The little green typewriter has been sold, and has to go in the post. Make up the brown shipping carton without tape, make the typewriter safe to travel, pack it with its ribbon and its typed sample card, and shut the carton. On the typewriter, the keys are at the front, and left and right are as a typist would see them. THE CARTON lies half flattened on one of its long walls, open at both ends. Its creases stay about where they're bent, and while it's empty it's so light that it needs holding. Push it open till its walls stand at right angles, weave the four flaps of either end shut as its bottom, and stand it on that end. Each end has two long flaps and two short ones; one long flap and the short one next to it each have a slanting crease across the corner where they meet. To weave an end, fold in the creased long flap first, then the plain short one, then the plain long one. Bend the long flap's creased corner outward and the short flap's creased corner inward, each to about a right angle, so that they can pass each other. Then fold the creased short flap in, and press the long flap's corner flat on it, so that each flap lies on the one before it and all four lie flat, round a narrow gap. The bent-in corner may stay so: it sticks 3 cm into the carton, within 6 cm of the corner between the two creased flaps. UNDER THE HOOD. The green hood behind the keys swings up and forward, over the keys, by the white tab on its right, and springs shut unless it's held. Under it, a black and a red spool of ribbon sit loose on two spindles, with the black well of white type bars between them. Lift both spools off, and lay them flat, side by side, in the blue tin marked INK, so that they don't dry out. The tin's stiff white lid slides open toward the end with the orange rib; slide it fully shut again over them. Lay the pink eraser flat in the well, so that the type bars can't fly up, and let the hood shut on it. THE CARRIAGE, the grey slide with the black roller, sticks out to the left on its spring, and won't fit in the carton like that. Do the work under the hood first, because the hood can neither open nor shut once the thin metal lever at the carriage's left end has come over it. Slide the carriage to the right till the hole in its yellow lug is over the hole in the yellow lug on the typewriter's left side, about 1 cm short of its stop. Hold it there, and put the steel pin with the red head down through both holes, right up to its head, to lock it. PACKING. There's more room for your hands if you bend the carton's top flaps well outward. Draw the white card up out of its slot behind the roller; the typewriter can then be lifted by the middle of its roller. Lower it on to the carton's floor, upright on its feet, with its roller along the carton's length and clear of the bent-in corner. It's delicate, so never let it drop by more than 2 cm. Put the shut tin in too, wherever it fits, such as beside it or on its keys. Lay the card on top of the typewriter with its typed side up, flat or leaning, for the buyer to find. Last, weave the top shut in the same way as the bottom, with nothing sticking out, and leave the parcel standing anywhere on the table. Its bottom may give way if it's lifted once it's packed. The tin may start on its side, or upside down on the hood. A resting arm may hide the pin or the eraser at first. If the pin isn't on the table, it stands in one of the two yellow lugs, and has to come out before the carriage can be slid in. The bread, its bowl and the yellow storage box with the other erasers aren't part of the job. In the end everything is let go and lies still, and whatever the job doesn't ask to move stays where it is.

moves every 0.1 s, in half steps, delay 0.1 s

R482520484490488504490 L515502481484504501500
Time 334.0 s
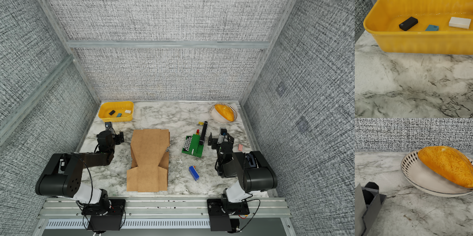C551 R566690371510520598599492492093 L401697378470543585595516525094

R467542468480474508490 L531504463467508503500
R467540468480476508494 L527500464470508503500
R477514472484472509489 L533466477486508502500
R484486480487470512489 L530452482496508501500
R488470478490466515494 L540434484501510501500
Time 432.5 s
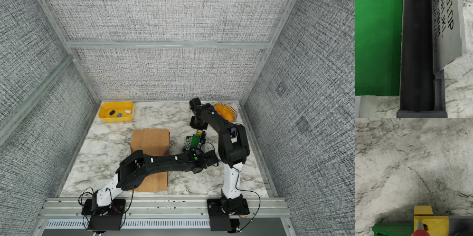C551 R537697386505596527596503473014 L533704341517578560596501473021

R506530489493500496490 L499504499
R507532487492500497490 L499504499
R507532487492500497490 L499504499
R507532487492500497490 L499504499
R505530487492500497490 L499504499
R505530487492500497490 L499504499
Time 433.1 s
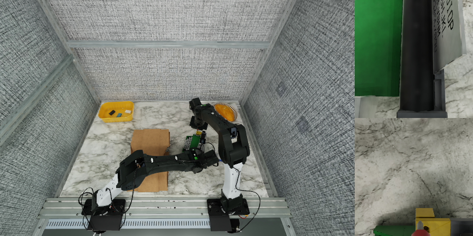C551 R537697387505596528596503473014 L533704341517578560596501473021

R505530487492500497490 L499504499
R505530487492500497490 L499504499
R506530486490500495490 L497504497
R506530486490500495490 L497504497
R506530486490500495490 L497504497
R506530486490500495490 L497504497
R508504482492500497490 L497504497
R508480476492500497490 L497504497
R508466473490500495490 L497504497
R505450473490500495490 L497504497
R502454487497500497490 L497504497
R494460508507500502490 L497504497
R494478511508500503490 L497504497
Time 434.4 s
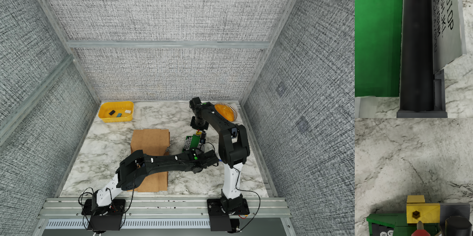C551 R538695384507597523596500473014 L533704341517578560596501473021

R494486511507500502490 L497504497
R494492508507500502490 L497504497
R497494506 L497504497
R499498501503500500490 L497504497
R499496501 L497504497
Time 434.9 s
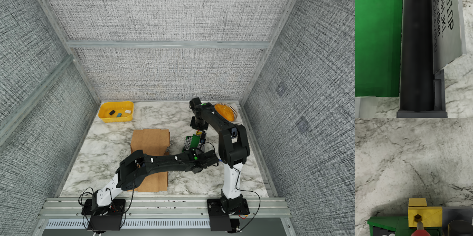C551 R537696384506597523596500473014 L533704341517578560596501473021

R499498501501500499490 L497504497
R497498500 L497504497
R497494503 L497504497
R497494503 L497504497
R497492503 L497504497
R497494503 L497504497
R497494503 L497504497
R497494503 L497504497
R497494503 L497504497
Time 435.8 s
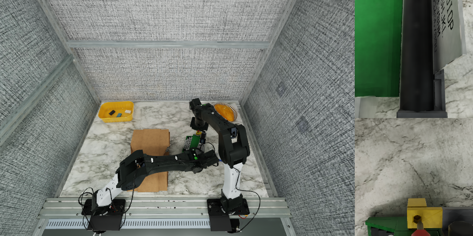C551 R537697384506597523596500473014 L533704341517578560596501473021

R500494503 L497504497
R500494503 L497504497
R501494504 L497504497
R500494503 L497504497
R500494503 L497504497
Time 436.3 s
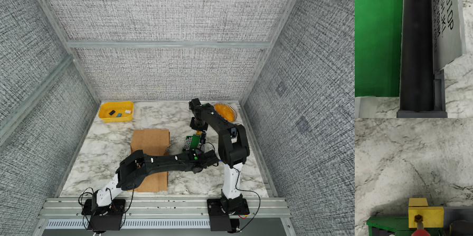C551 R537696384507597524596500473014 L533704341517578560596501473021

L497504497
L497504497
L497504497
L497504497
L497504497
R501504501 L497504497
R503508503 L497504497
R503514503 L497504497
R504518502 L497504497
R504522502 L497504497
R504526502 L497504497
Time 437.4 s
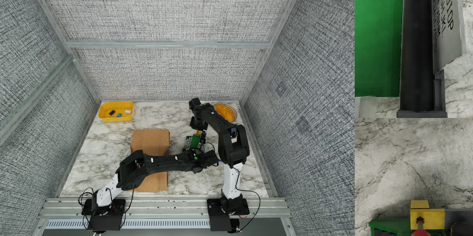C551 R537696385507597525596501473014 L533704341517578560596501473021

R504530499 L497504497
R504534496 L497504497
R506532495 L497504497
R506532492 L497504497
R506530489 L497504497
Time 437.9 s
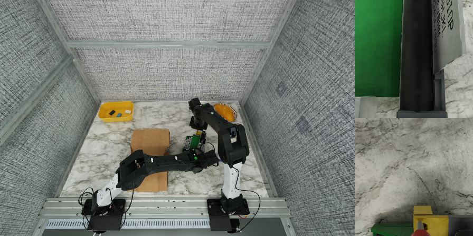C551 R537697386507596527596501472014 L533704341517578560596501473021

R506532489494500500490 L497504497
R507532487493500501490 L497504497
R506532486493500501490 L497504497
R506530486492500500490 L497504497
R503530486492498500490 L497504497
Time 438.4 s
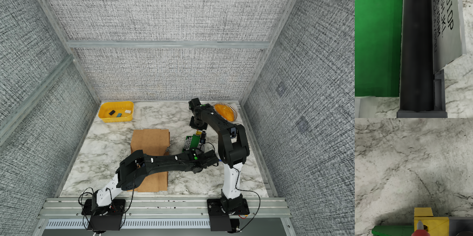C551 R537697386506596528596502472014 L533704341517578560596501473021

R505530487492500500490 L497504497
R505530487492500500490 L497504497
R506530486492500500490 L497504497
R505530487492500500490 L497504497
R503530486492498500490 L497504497
R503512483492498500490 L497504497
R503492477490498498490 L497504497
R505480476489500500490 L497504497
R503468477489500500490 L497504497
R502468490496500501490 L497504497
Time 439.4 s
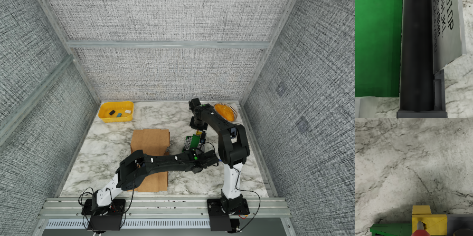C551 R537696384508597524596499472014 L533704341517578560596501473021

R494472505504498504490 L497504497
R493482513507500504490 L497504497
R494488508504500504490 L497504497
R496494507 L497504497
R497500503 L497504497
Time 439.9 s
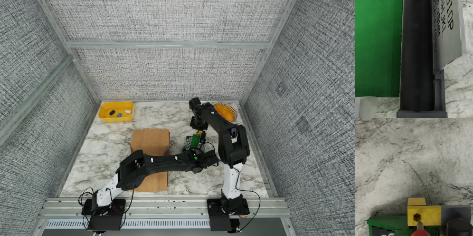C551 R537695384508597524596499472014 L533704341517578560596501473021

R497506500500500503490 L497504497
R499504499 L497504497
L497504497
R497496503 L497504497
R497494503 L497504497
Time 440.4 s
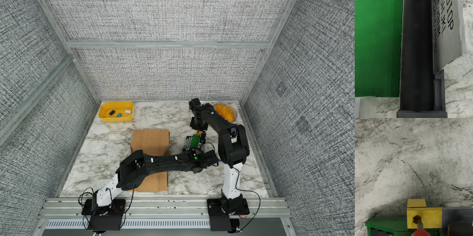C551 R537697384508597524596499472014 L533704341517578560596501473021

R497494503 L497504497
R497494503 L497504497
R496494501 L497504497
R497494503 L497504497
R497494503 L497504497
R499494501 L497504497
R500494503 L497504497
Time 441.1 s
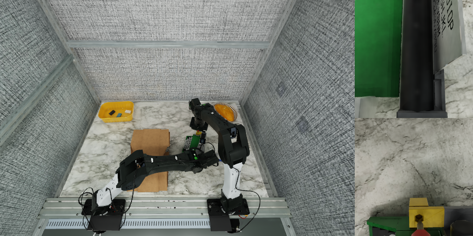C551 R537697384507597523596500473014 L533704341517578560596501473021

R500494503 L497504497
R500494503 L497504497
R499494501 L497504497
R499496501 L497504497
L497504497
L497504497
L497504497
R500504500 L497504497
R501508499499500499490 L497504497
R501514499496500498490 L497504497
R501518499 L497504497
R501522499 L497504497
R501524499494500497490 L497504497
R503524500 L497504497
R503524503 L497504497
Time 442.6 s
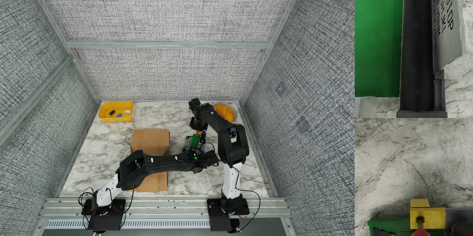C551 R537698384507597523596500473014 L533704341517578560596501473021

R503520503 L497504497
R503520503 L497504497
R503518500 L497504497
R503516500 L497502497
R501516499 L497504497
R501516499 L497504497
R501516499 L497504497
R500514500 L497504497
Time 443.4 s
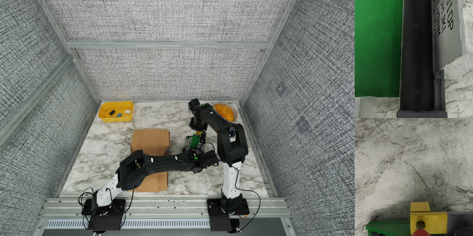C551 R537699385507597522596499473014 L533704341517578560596501473021

R500510500 L497504497
R501504499 L497504497
L497504497
L497504497
L497504497
L497504497
L497504497
R500506500501500501490 L497504497
R497512503 L497504497
R500526500 L497504497
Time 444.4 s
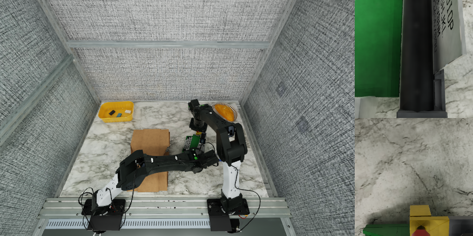C551 R537701385508597522596498473014 L533704341517578560596501473021

R502536496497500500490 L497504497
R500526497499500501490 L497504497
R500508500501500501490 L497504497
R500508497 L497504497
R500508497 L497504497
R500508497500500500514 L497504497
R500508497499500501511 L497504497
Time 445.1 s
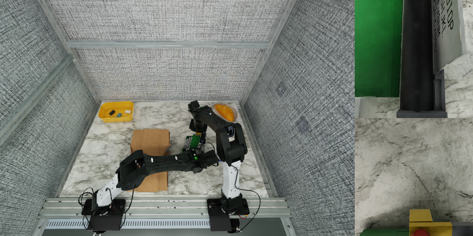C551 R537703385507597522596499473015 L533704341517578560596501473021

R500508497499500501509 L497504497
R501504499 L497504497
L497504497
L497504497
L500498497499500501514
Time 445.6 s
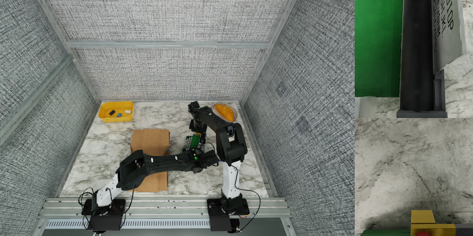C551 R537704385507597522596500473025 L533704341517578560596501473021

L500492497499500499514
R500484497 L500494500500500500511
R500466494 L502468514509496495500
R497454494 L497436517516492488500
R494442497 L486422508519488485500
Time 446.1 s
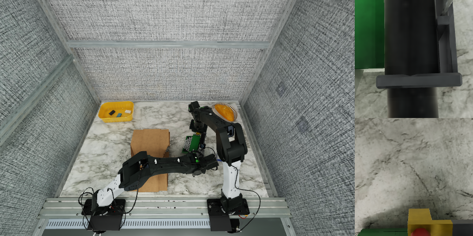C551 R537703384507598521596499473025 L531713336513585551595505468033

R493436498 L471408510519490485500
R493432496 L471376522521492475500
R494442497 L492358538524490470500
R494452497507500502500 L511362544524490467500
R494446497507500502500 L501364551522490468500
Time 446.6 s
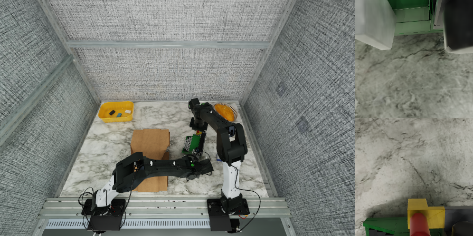C551 R537698384508598519596498473025 L523712331511586549594507467033

R494436497507500502500 L472364554518492472500
R493436498508500503500 L473368553519492474500
R493442501510500502500 L491368555522492471500
R467454503514500517500 L490366551522490471500
R442460511517500533500 L469366549519488471500
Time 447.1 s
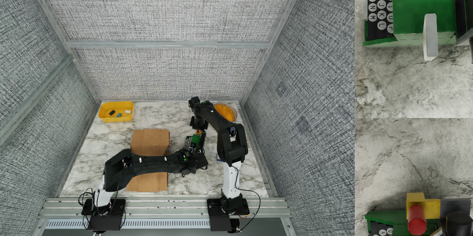C551 R537695383507598519596498473025 L518706333513587548595503468033

R443460512517500533500 L469368546518490472500
R438468504516500540494 L470352553519488465500
R432472495514500544494 L474348554520488460500
R427478489513500548491 L463352551518490458500
R439470497513500540494 L476368547519490462500
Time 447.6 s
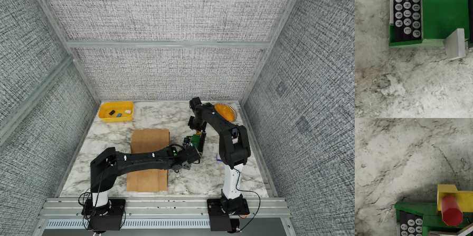C551 R529696381487597522594519473017 L510696334519587545595494470033

R435466504514500541500 L475366549520490460500
R431466502516500543494 L467370550518490458500
R424468498516500549494 L449370551517490454500
R419466496517500553495 L443364556517488451500
R414462499518498554500 L446362554518488450500
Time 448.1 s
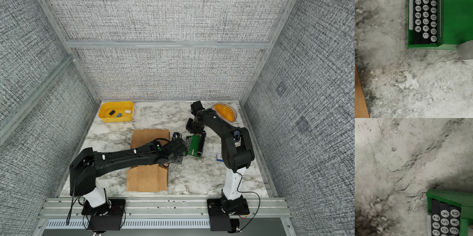C551 R521698379466591524587540472006 L500688337529586542595480474033

R411458502520498556494 L452370551520490451505
R409456503520498559500 L449380548518490452505
R409454503520498559500 L446388548520490454500
R411450502521496560500 L445388547520490454500
R420468491515496551500 L445390547521492453500
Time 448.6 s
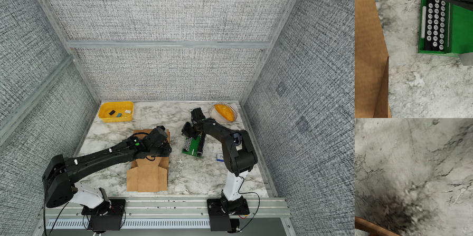C551 R510701376443577527572563472000 L488681340543582539590462481037

R427484478510496546500 L445390547521492453500
R445480489509498533500 L444396545521492453500
R462468503511498523500 L442398544524494453500
R471456516515498516500 L441404542525494454500
R478460515514498512500 L438406542525494454500
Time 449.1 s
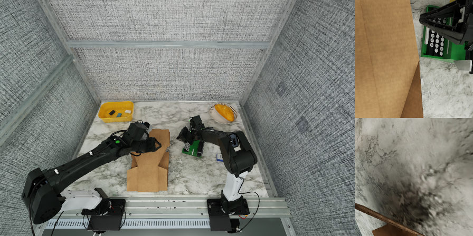C551 R503703373432568528562573472000 L474678344557574536581443489037

R481464509510498510500 L438410542527494456500
R481468507508498509500 L438414542530496458500
R483468505507498507500 L438424542529496461500
R483470505507498507500 L435430542531496463500
R484470504507498507500 L434440543531496466500
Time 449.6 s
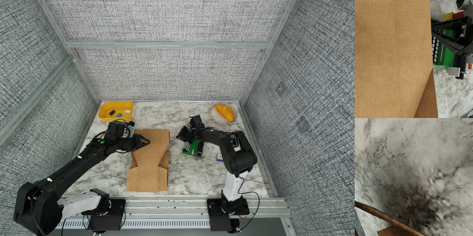C551 R503703373431566529560575472000 L461679348570562536567426498037

R486472505508498506500 L434446543531494468500
R490476504507498504500 L436450543532496473500
R496486504 L436456543532496475500
R498494504 L434464543533496480500
R500500503 L432466542535494481500
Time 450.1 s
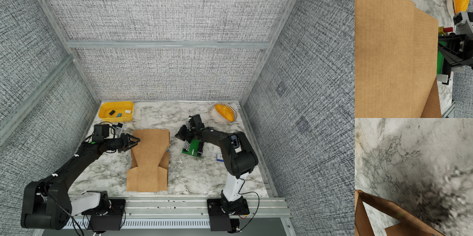C551 R501699374429563530558577475000 L448682352579548538550414506037

L431476543539496483500
L431484546541496486500
L448476541541498494500
L456478538538496500500
L459476538537494504500
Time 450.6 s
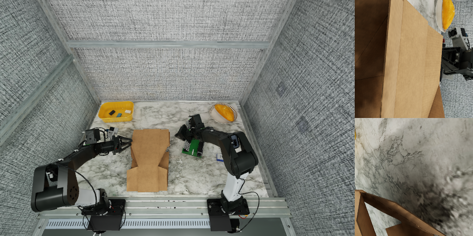C551 R501699374429563530558577476000 L438688355584535541536407506037

L456486538532492505500
L456490538528490506500
L464482537527490511500
L473478536526492514500
L479478536525492515500
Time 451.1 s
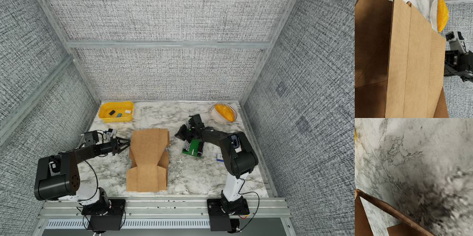C551 R501699374429563530558578476000 L435692356585531542531405507037

L482482536524490513500
L482486536521490513500
L483486538518488513500
L485484539518488513500
L483482538519488515500
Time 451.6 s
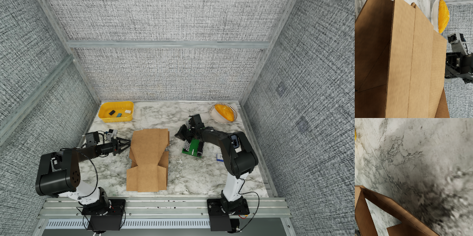C551 R501699374429563530558578476000 L436695357586530542530405508037

L481478538519488515500
L478476538519488515500
L476474536521488516500
L478474535521488516500
L478474535521488516500
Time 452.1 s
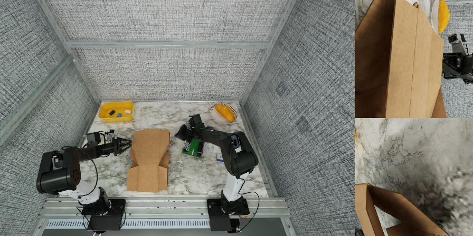C551 R501699374429563530558578476000 L436696357585530542530405508037

L478474532519490515500
L484474526517492512500
L488478519514496509500
L493484513508498506500
L497494506
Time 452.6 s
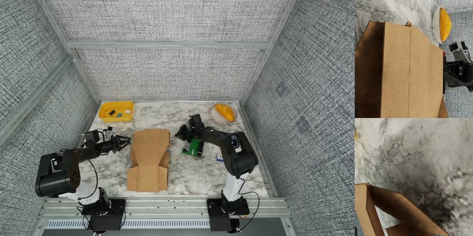C551 R501699374429563530558578476000 L434693361582532548536407502037

hold
hold
hold
L501490516513504490513
L502480534526506481513
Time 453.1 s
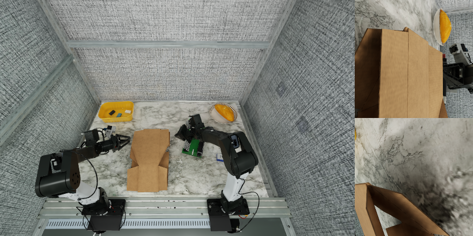C551 R501699374429563530558578476000 L434692362581532549536407500043

L506512536518504475507
L513548523501502472500
L515542505496502479500
L526520519496498484500
L539502535502496490500
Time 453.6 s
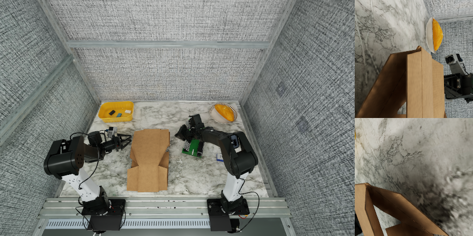C551 R501699374429563530558577476000 L434699368583521552525403499049

L563498534499502493500
L573498528496504496500
L552500511493502496500
L526514498490500495500
L504520496490496495460
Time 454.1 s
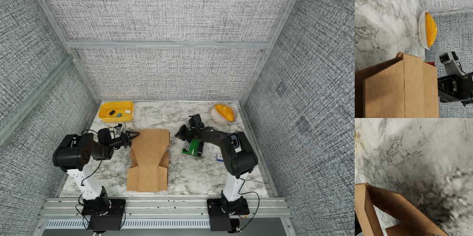C551 R501699374429563530558577476000 L446698372586519547523403497049

L500522494492496497460
L499520493493496498469
L499518493493498498491
L500518492493498498500
L500518492493498498500
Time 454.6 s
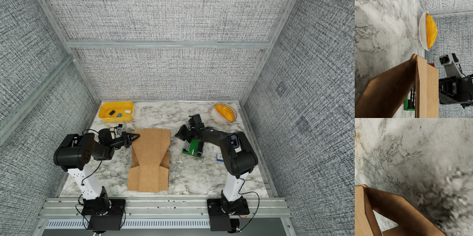C551 R501699374429563530558577476000 L446698372586519548522403499003

L502516493
L500528508487500510498
L498540524478500521498
L500528552481500529498
L501512571489500532498
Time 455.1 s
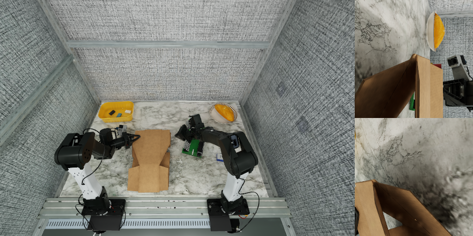C551 R501699374429563530558577476000 L445703375584527547527404506003

L504506551494500525498
L504504551495502524498
L506508553491502522498
L504506545494502520498
L506502553497502514498
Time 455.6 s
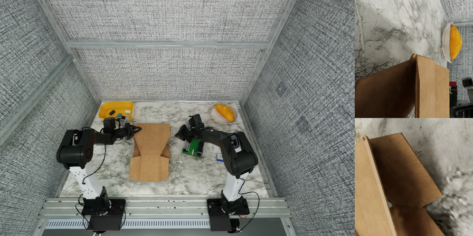C551 R501699374429563530558577476000 L445700390579538548541409504003

L507502554495504510498
L507504548496504507498
L510502557497504506498
L510504560496504504498
R480496519504504502500 L510504578499504501498
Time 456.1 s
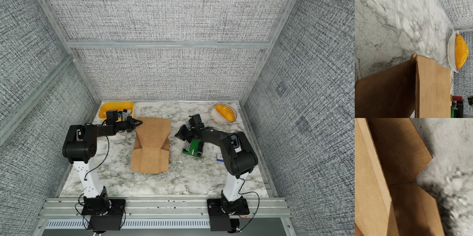C551 R501699374429563530558577476000 L446700401578540547544410503003

R461492540507506502500 L510504584501504501498
R456490544508508503500 L510504560
R442504538507504504500 L510496529499502501498
R437522529504502504500 L510490502499502501498
R440528524 L509486495
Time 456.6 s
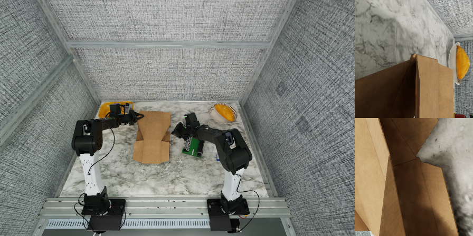C551 R493701380429563533558578477000 L446701413578540548545410501003

R449544515501500504500 L509486495
R461546512503500506500 L509486495
R473534512505500506500 L509486495
R481532509504500504500 L509486495
R486526505 L510486496
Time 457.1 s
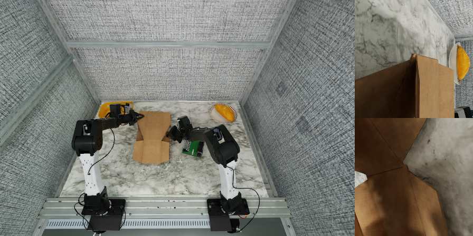C551 R487712381429564530559577476000 L446701413578540547545411502003

R489526502 L507484499
R493530498500500503500 L503480500
R496530493 L500480503506502500498
R498530489 L497480506507502499498
R499532487496502498500 L497486506507500499498
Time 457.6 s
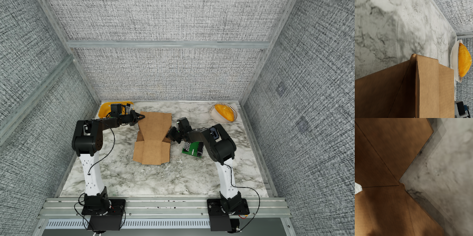C551 R486716383428562532558579479000 L447700412578541546546411502003

R502534484493502498500 L498490504
R502538482493502498500 L500494503
R503540480492500497500 L499494501
R505538479492500497500
R505532479492500497500
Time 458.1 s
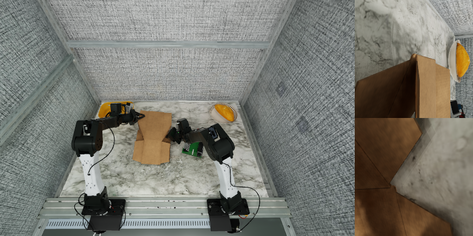C551 R485718383428561532558579479000 L447699412579540547545411500003

R505530479492500497500
R505530479492500497500
R505530479492500497500
R505528479492500497500
R505528479490500495500
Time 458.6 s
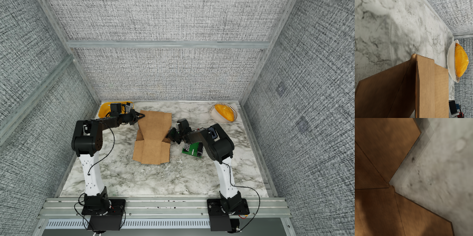C551 R485718383427560533557580480000 L448699412579540547545411500003

R505528479489500497500
R505528479489500494500
R505526482489500494500
R503524483490500495500
R503524483490500495500
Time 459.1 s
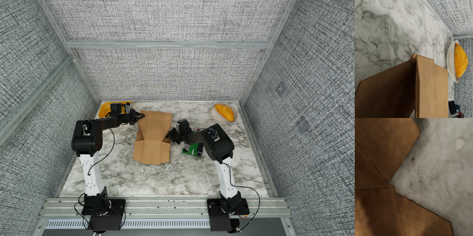C551 R485718383427560534556580480000 L448699412579540547545411501003

R503524483490500495500
R503522483492498494500
R503522483492498494500
R503522483492498494500
R503522483492498494500
R503522483492498494500
R503522483492498494500
R503522483492498494500
R503522483492498494500 L498494486496502498498
R503522483492498494500 L495486474494502497498
R503522483492498494500 L490470460493502496498
R505522485492500494500 L487458449495502494498
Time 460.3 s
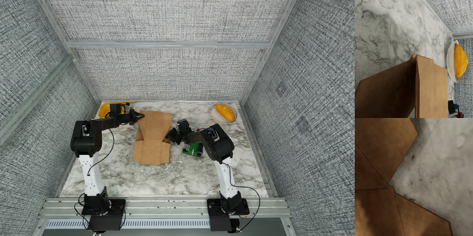C551 R485718383426559533556580479000 L447697410578540548545411501003

R509522489492500494500 L488458443495504491498
R513522490493502493500 L489460442495504491498
R516522493493502493500 L492466442496506490498
R516522493493504493500 L495468442497508491498
R516522493493504493500 L498472439497508491498
